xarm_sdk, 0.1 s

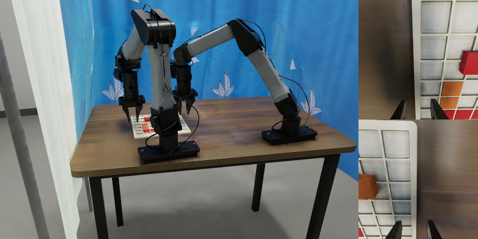R 255 103 48, -1 -1 -100, -3 -100 1, 31. L 258 315 38, -2 0 -100, -5 -100 1, 30. Camera -798 414 482, 89 -24 -39, -27 -96 0
right.set_servo_cartesian([254.7, 102.7, 47.8, 179.3, 0.3, -2.0])
right.set_gripper_position(288)
left.set_servo_cartesian([258.1, 315.4, 37.8, 179.7, 1.1, -2.6])
left.set_gripper_position(281)

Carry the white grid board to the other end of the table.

right.set_servo_cartesian([251.5, 103.3, 40.4, 178.7, 1.0, -2.2])
right.set_gripper_position(278)
left.set_servo_cartesian([258.0, 315.3, 37.6, 179.6, 1.1, -2.6])
left.set_gripper_position(279)
